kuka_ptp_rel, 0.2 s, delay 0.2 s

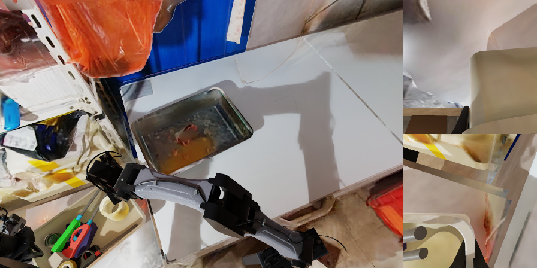R joints 51 140 123 -46 8 31, 380 209 47, 37 26 -89, 33 -93 -13, 6. L joints 43 129 107 -84 1 25, 269 479 46, -20 -20 -96, 32 -94 12, 6. Camera 68 47 796, 47 -18 -86, -36 -93 0

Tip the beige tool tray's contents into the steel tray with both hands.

R: PTP_REL {A1 1.79, A2 -7.15, A3 -6.93, A4 1.02, A5 2.97, A6 4.20}
R: GRIP(0.0)
L: PTP_REL {A1 -0.20, A2 -3.96, A3 -1.78, A4 -1.58, A5 -0.06, A6 2.30}
L: GRIP(0.0)
